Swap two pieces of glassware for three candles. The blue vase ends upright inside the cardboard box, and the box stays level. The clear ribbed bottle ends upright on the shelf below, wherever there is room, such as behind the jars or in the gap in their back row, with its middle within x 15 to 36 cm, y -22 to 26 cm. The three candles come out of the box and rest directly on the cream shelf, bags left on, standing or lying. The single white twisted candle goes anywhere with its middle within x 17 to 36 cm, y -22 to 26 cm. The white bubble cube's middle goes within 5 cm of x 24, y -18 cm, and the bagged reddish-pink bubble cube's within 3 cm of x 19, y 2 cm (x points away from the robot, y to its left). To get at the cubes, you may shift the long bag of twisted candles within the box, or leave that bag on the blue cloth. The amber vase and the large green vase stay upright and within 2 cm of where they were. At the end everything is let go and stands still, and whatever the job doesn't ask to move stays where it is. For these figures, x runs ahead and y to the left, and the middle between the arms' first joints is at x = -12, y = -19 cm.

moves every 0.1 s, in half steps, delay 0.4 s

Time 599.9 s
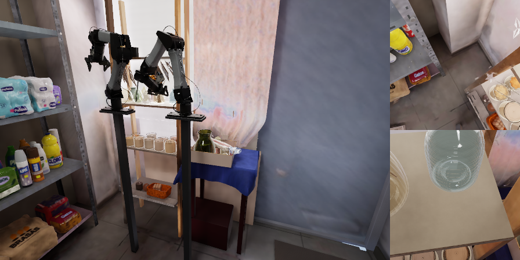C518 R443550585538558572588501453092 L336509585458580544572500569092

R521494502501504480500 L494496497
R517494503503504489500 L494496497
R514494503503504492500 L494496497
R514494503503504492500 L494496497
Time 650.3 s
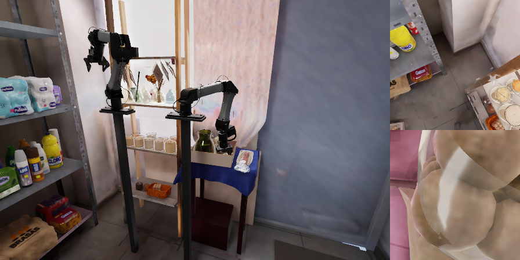C518 R552656551514599508598485514057 L335509584456579542569500572092

R483520491
R481526491
R476532489
R478532488
R478532488
R487518495497500503500
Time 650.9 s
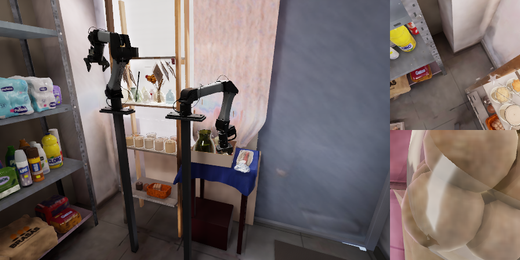C518 R553655551515598509598483514057 L335509584456579542569500572092

R499504501500500500500
R499506501500500500494
R499506501499500501494
R499506501499500501488
R499506501500500500488
R499506501500500500488
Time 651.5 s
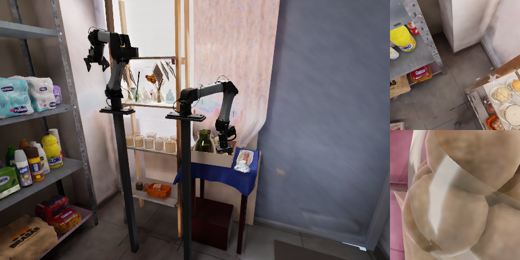C518 R553656551516598509598483514056 L335509584456579542569500572092

R499506501499500501494
R499506501499500501494
R499506501500500500494
R499506501500500500504
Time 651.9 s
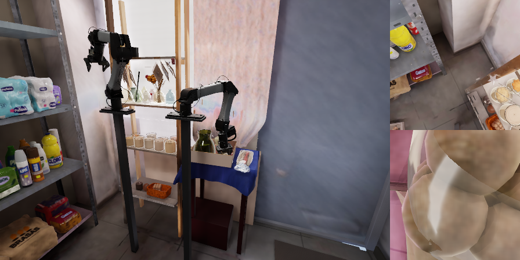C518 R553656551516598509598483514051 L335509584456579542569500572092

R499506501
R499506501
R499506501
R499506501
R499506501
R499506501
R499506501
R494506497
R494506497
R494506497
